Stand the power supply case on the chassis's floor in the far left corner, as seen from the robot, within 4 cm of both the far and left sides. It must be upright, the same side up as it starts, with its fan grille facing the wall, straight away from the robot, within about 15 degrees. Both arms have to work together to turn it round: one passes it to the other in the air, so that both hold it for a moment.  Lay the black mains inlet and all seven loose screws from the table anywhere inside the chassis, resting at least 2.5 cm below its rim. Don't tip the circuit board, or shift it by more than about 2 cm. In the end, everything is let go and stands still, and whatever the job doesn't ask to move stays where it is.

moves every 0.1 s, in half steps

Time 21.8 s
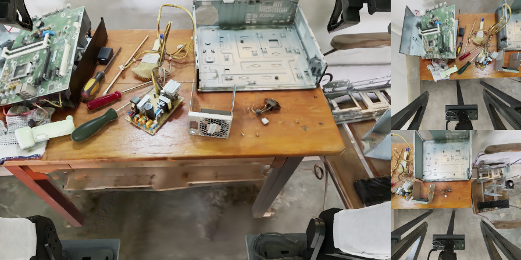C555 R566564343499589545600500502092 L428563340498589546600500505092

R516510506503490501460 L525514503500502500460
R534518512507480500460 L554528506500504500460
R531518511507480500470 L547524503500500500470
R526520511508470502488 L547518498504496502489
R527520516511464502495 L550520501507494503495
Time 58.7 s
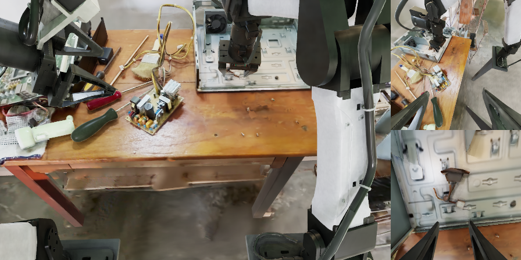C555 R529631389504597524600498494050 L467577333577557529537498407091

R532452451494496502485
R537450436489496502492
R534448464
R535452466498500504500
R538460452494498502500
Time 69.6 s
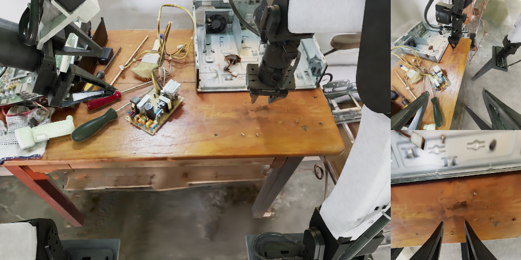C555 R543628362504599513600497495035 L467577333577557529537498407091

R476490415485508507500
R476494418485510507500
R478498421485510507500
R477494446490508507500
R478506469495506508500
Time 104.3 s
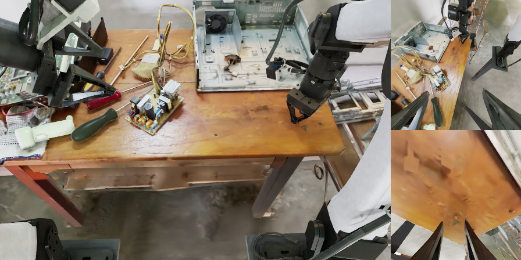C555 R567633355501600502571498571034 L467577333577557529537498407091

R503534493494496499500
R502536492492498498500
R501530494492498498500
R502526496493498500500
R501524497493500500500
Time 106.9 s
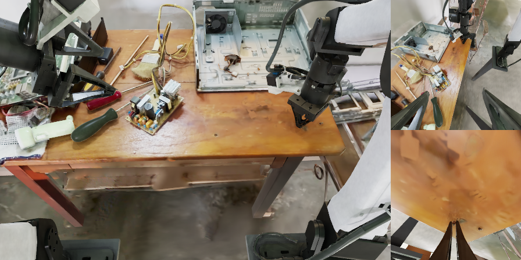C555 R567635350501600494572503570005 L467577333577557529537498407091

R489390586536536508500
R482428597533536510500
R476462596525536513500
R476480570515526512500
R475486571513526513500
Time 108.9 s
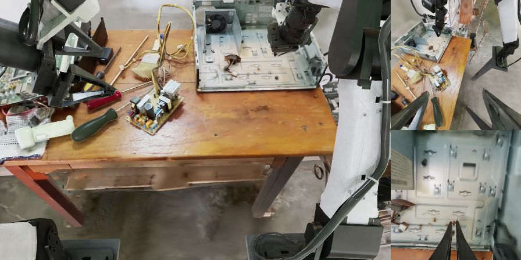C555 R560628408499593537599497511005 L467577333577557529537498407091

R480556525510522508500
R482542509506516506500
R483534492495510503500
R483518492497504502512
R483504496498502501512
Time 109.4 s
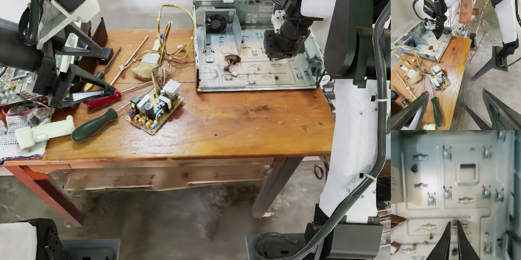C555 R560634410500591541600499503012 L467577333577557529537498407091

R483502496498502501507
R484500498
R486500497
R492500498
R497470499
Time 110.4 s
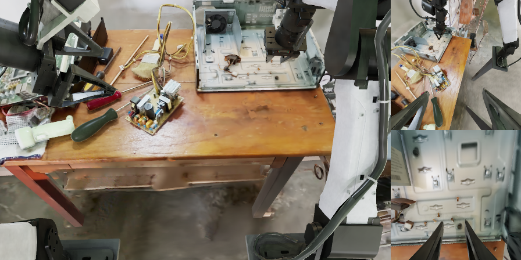C555 R558627401501596529600500496035 L467577333577557529537498407091

R535416463509530503500
R546444442500532504500
R552464429493536504500
R548466434493532504500
R548460438496534505500
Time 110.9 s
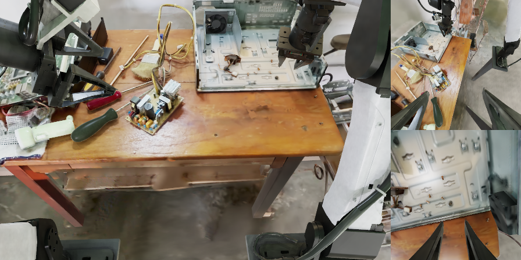C555 R564623388503598521597502478035 L467577333577557529537498407091

R546456435498536504500
R543458441498532504500
R544460439498534504500
R545462433496536505500
R543466437498532504500
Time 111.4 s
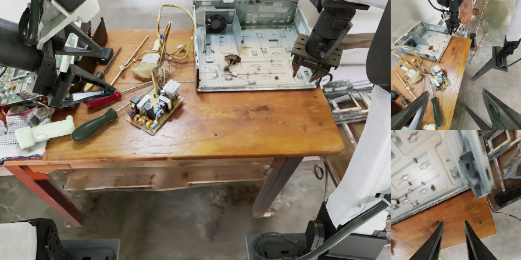C555 R570620375504599512591502458035 L467577333577557529537498407091

R543466437498534504500
R544466431495534503500
R540468436495532503500
R540472436496532505500
R541476431495534503500
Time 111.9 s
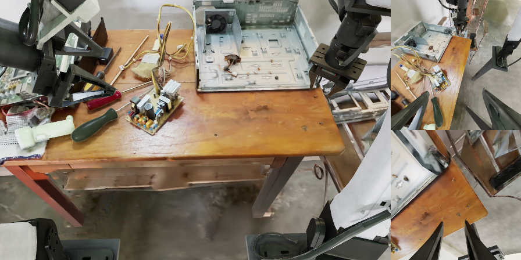C555 R576619363503600503582500443035 L467577333577557529537498407091

R536478434495530503500
R526506459499524503500
R516536480504518502500
R510554486501514502500
R510538489501510502500
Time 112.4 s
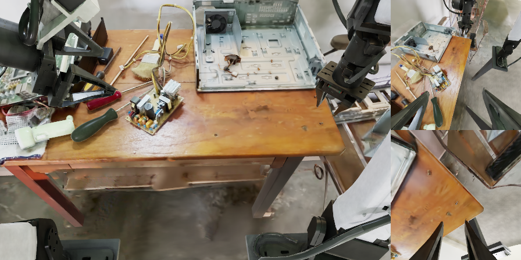C555 R579625354502600498573497431035 L467577333577557529537498407091

R508536495501508502500
R508540497501506502500
R507542496499506503500
R507538493498506504500
R507530496499506503500
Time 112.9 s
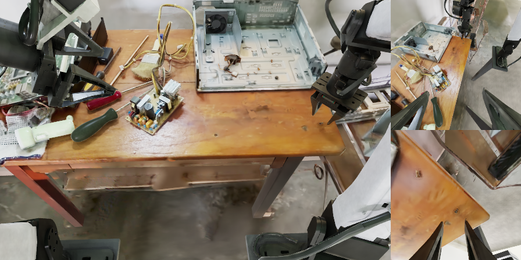C555 R579632353502600498571497430035 L467577333577557529537498407091

R508524497
R508520497
R506520498
R506520498
R506520498
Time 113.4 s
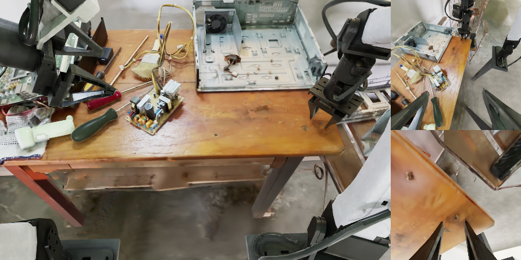C555 R580636353502600498571497429035 L467577333577557529537498407091

R506514498
R506510498
R506506498
R506504498
R506504498
R506504498
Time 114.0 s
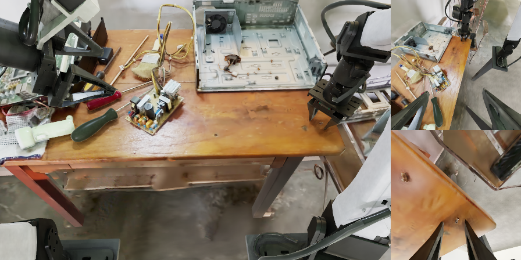C555 R580637353502600498570497429035 L467577333577557529537498407091

R506502498
R503502498
hold
hold
hold
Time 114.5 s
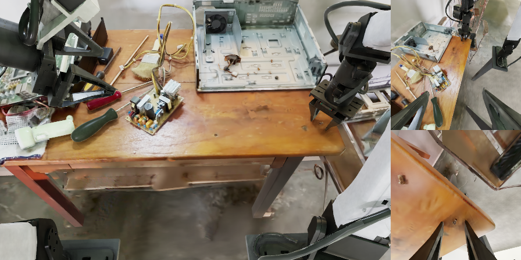C555 R580637353501600498569498428035 L467577333577557529537498407091

R498502497498500501470
R497502495498500501470
R497502495498500501488
R497504495
R497504495
R497502495
R497502495497500499505
R497502495
R497502495
R497502495
R496472493503496501500
R496440491506492498500
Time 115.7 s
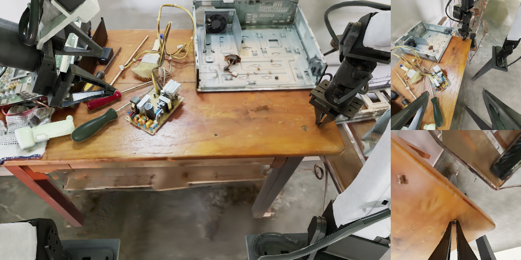C555 R580637352500600497569498428006 L467577333577557529537498407091

R492406510515486497500
R491376537526478495500
R481394577532476494500
R473420606535474492500
R461448609530474495500
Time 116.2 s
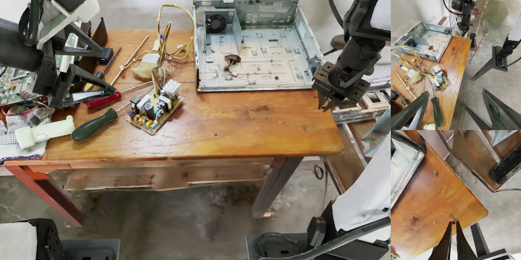C555 R577625357502600505576501435006 L467577333577557529537498407091

R471464581521482496500
R472472582519484497500
R469472589521482496500
R461468609526478495500
R469470582519482497500
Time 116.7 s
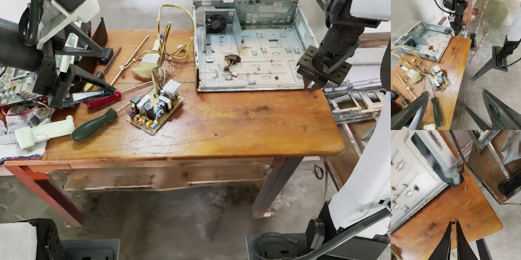C555 R572625371503599514582506443006 L467577333577557529537498407091

R468470580519482497500
R465468589521482496500
R457468606526478495500
R465468582519482497500
R467468581518482495500
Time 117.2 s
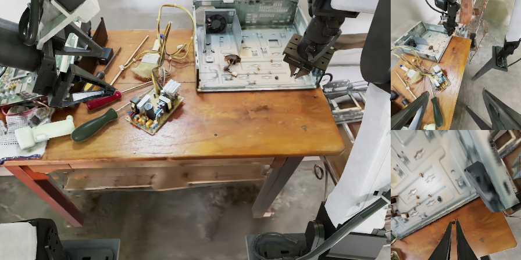C555 R567625383503598521586509450006 L467577333577557529537498407091

R465468589521480496500
R456468602523478495500
R464470578519482497500
R467490571521480496500
R470510572523480495500
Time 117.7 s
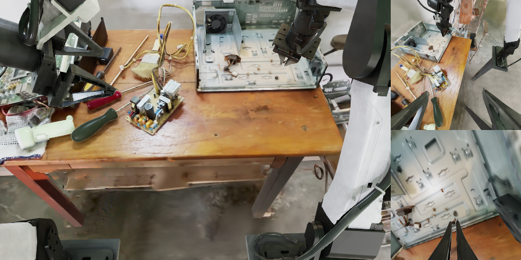C555 R562626397502595531590512459006 L467577333577557529537498407091

R467516564521480496500
R469536541514480496500
R477548527512480497500
R482538512505484497500
R484526501499488498500
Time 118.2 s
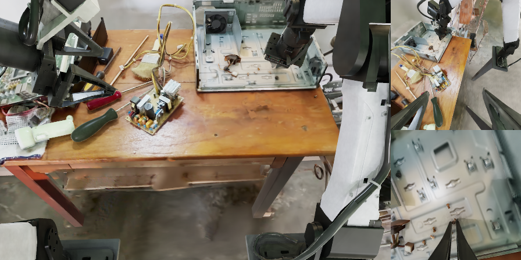C555 R560636403501592538593512467006 L467577333577557529537498407091

R484500505502490499514
R483488511504492500511
R485488510504492500506
R488490508503494498500
R488490508503494498500
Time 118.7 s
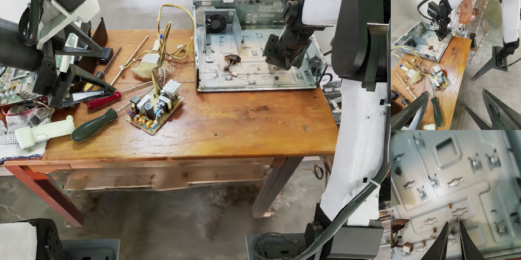C555 R559636403500592539594513469017 L467577333577557529537498407091

R492490505
R495458508
R501428509
R501400490506498498500
R502374482515496497500
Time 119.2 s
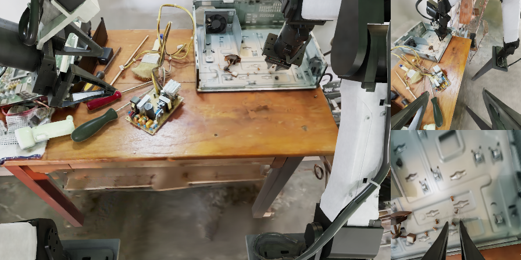C555 R558634400499594534595511471017 L467577333577557529537498407091

R505386456518492495500
R505416435518488495500
R506456417513488494500
R507480441507492496500
R508480442507492493500
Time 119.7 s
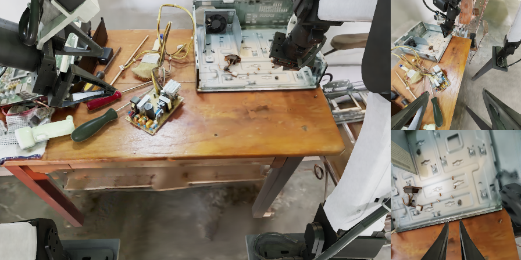C555 R558623387500592540597510479017 L467577333577557529537498407091

R510476439512490492500
R512472419512488492500
R534468431513486491519
R560474445513484491519
R573482455513484491509
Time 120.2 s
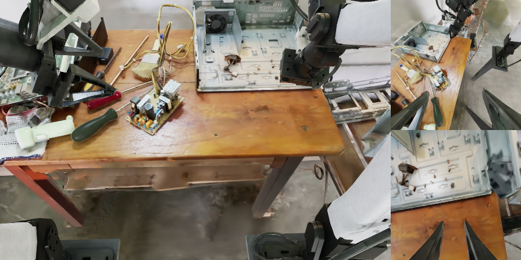C555 R563622373501590544599505487035 L467577333577557529537498407091

R580488470510484493500
R580486487510482493500
R585486500513482494500
R556486502509484496500
R548510507508484497500
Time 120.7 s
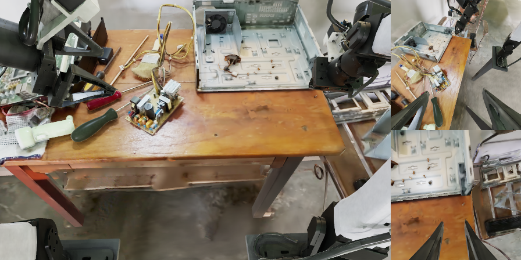C555 R578622370502588548600501494035 L467577333577557529537498407091

R545530514508484497500
R549542513506488498500
R530550507500492500500
R510548505499494503500
R500544504
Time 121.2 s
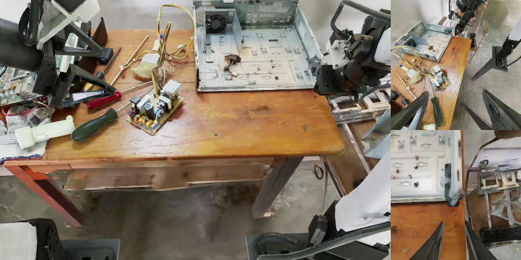C555 R585629374501586552600498501035 L467577333577557529537498407091

R499538503
R498532501
R498526501499500503500
R497524499
R497522499
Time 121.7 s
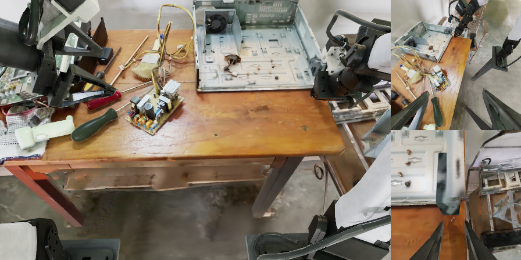C555 R585635376501586552600498502035 L467577333577557529537498407091

R499524498
R499524498
R498518497
R498512494
R500508496
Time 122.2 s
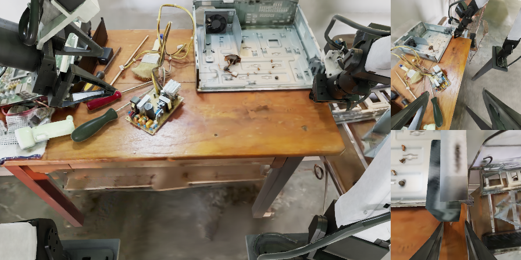C555 R585637376501586551600498502035 L467577333577557529537498407091

R500506496
R500506496
R500506496
R500506496
R498506497
R498506497
R497506495
R497506495
R498506497
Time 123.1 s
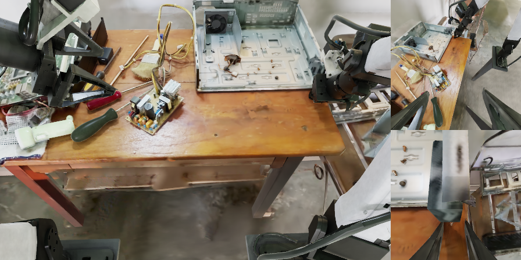C555 R585637376500585552600499502035 L467577333577557529537498407091

R498506497
R498506497
R498506497
R498504497
R500504496
R500504496
R498504497
R498504497
R500504496
R501504497498498501470
R498506497498498501470
R503504498499500498488
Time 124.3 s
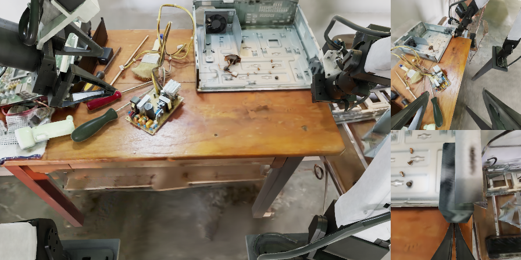C555 R583637377496585553600502503001 L467577333577557529537498407091

R509504496497502495500
R509504496497502495500
R509504496497502495500
R509504496498502494500
R509504496497502495500
R509506496497502495500
R509504496497502495500
R510492489508502495528
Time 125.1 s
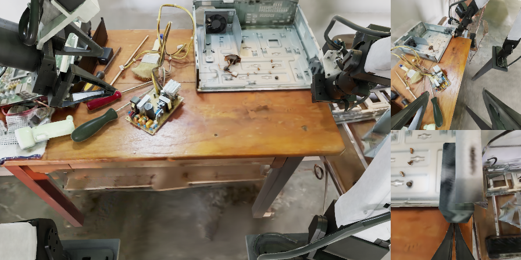C555 R583637377496585553600502503001 L467577333577557529537498407091

R510478482521502496528
R503472472532502498514
R499466472542500502500
R501468483530500502500
R503468493517500504500
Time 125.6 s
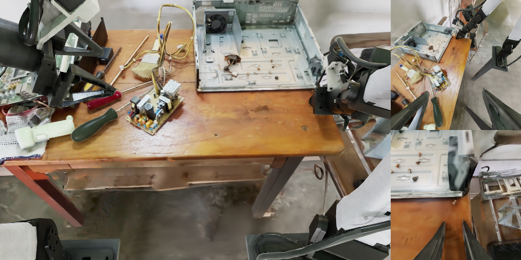C555 R583637372498574567600500503028 L467577333577557529537498407091

R506468506510500501500
R507468507512500500500
R508468509511500498500
R508468509509500499500
R509468511509500499500
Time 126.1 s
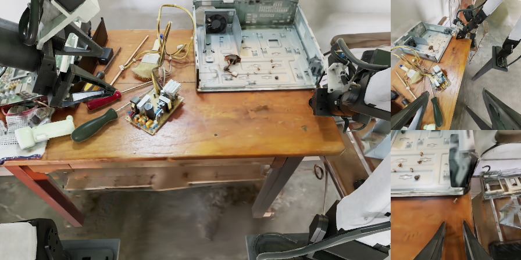C555 R583637371497574568600501503028 L467577333577557529537498407091

R509468511511500498500
R508472512509500496500
R504482509506500498500
R503490508
R503494508
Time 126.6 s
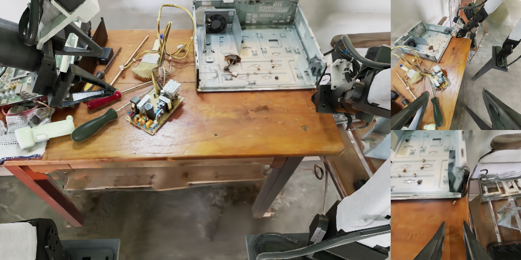C555 R584634372498572570600501503028 L467577333577557529537498407091

R503494508
R503494505
R503496505
R503496505
R503496505
R503496505
R500496504
R500496504
R502496503
R502498503
hold
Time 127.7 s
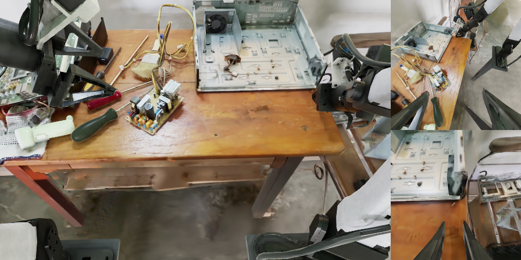C555 R584633372498571571600500503028 L467577333577557529537498407091

hold
hold
R498500504493506500492
R498498508487510501492
R497498514478516500500
R498496516476522499500
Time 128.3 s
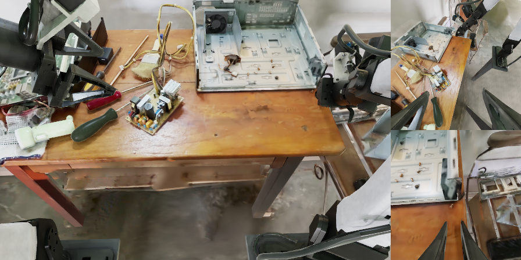C555 R585632373499575566600502498021 L467577333577557529537498407091

R496498519473524498500
R501504516472526497500
R500512514470526498500
R499520510468526499500
R499526510470524498500
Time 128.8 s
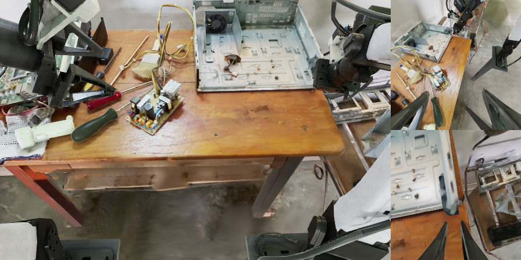C555 R584628378505586551599503484021 L467577333577557529537498407091

R500528512473522496500
R500538504481516496500
R500544500485510495500
R498548494488506496500
R495538496490504495500
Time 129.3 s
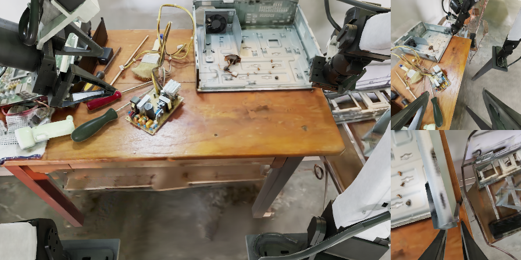C555 R584632380509589544597502476021 L467577333577557529537498407091

R494536499492502495500
R493536497491502497500
R493542497491500497500
R493544497491500497500
R493536497491500497500
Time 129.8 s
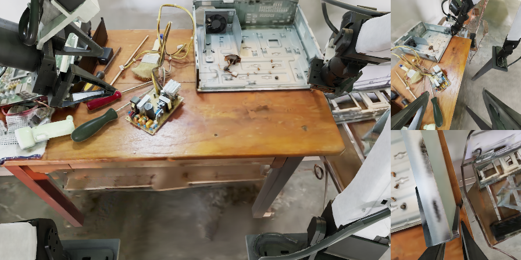C555 R584634381509589544597502475021 L467577333577557529537498407091

R493532493490500495500
R493526493492500495500
R493524493492500495500
R493524493492500495500
R493526493491498497500
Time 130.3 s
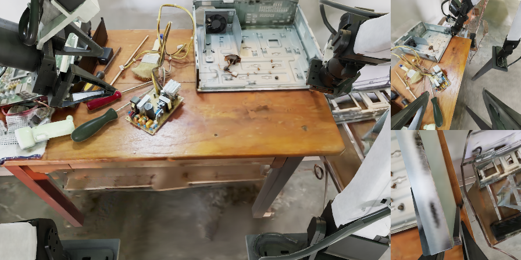C555 R584636381510590543597501474021 L467577333577557529537498407091

R493522493492498495500
R498514494493500497500
R500506496
R500504496
R500504496
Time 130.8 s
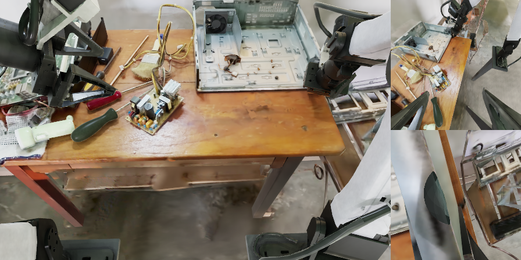C555 R584637380511590541597499475021 L467577333577557529537498407091

R500504496
R501504497
R501504497
R499504498
R499504498
R499504498
R499504498
R499504498
R499504498
R499504498
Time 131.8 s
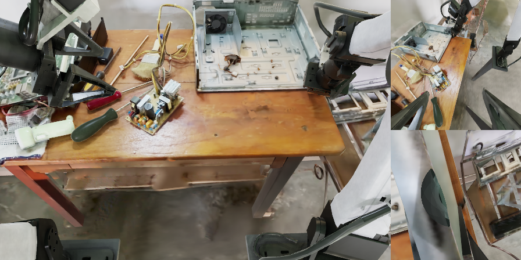C555 R584637380511591541597499475021 L467577333577557529537498407091

R499504498500500500489
R499504498500500500489
R502504496500500500495
R504504495
R502504496
R501504497
R500504496
R500504496
R500504496
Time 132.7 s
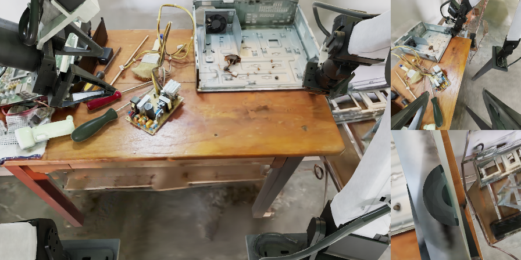C555 R583637381511591541597499475011 L467577333577557529537498407091

R500504496
R498504494
R498504494498500501494
R498504494498500501494
R498504494
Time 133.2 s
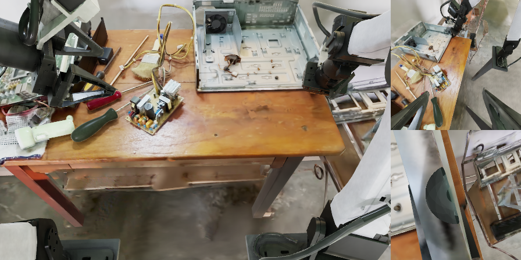C555 R583637381511590541597499475005 L467577333577557529537498407091

R498504494
R498504494
R498504494
R498504494498500501505
R498504494
R498504494
R498504494
R498504494
R498504494
R498504494
R498504494
R495478482498498501500
R493452471498494501500
R478420466500488500500
R469390477504484500500
R449388514515480497500
R433398543519480497500
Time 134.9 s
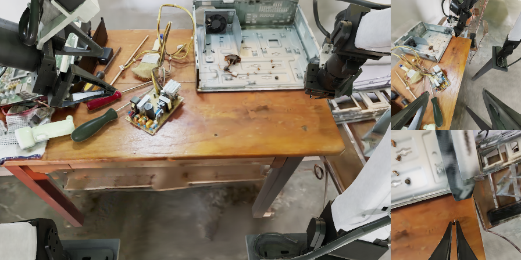C555 R577631371508594532598498481005 L467577333577557529537498407091

R416412559519478497500
R445422552521486499500
R454428565521490499500
R451434575519490500500
R445436585517490501500
